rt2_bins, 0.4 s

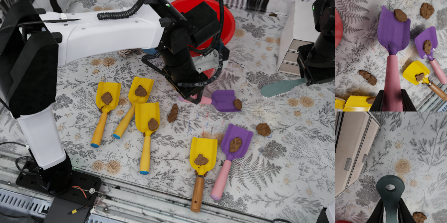R 408 -244 95, 15 -7 -99, -89 -44 -11, 21. L 259 33 125, 2 -30 -95, -69 -69 20, 24. Camera -148 -19 729, 49 14 -86, 26 -97 -1

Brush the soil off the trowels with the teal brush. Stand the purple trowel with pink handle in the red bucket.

0 128 128 128 128 128 128 255 128 128 128 128 128 128 255
